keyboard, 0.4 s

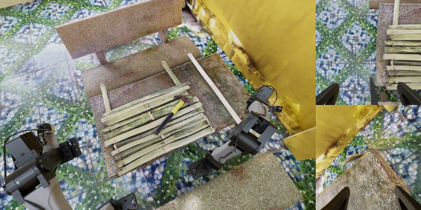R 574 837 408, 56 77 29, -17 45 -88, 72. L -357 623 124, -20 87 45, 91 -1 42, 92. Camera 927, 0 89 45, 100 0 0

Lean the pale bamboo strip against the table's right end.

R> a19 r1 s15 i5 e8 j13
